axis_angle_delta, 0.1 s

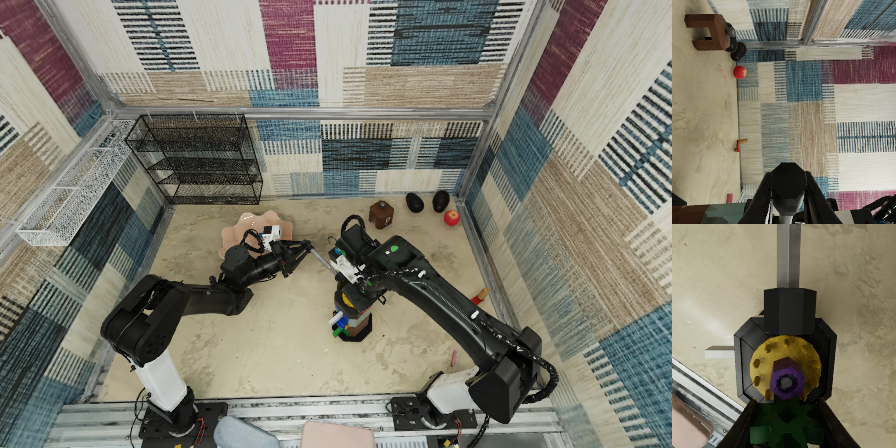R 218 -133 201, 21 14 -97, 65 -76 3, 42. L 369 4 200, 45 -89 6, -5 4 100, 20. Camera -132 -73 893, 64 -1 -77, -3 -100 -1

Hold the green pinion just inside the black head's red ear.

right position: 0.0 0.0 0.0; rotation: -0.88 -0.48 0.03 0.1; gripper: 3.1
left position: -0.8 -0.8 -0.2; rotation: 0.40 0.78 -0.49 0.3; gripper: 0.7
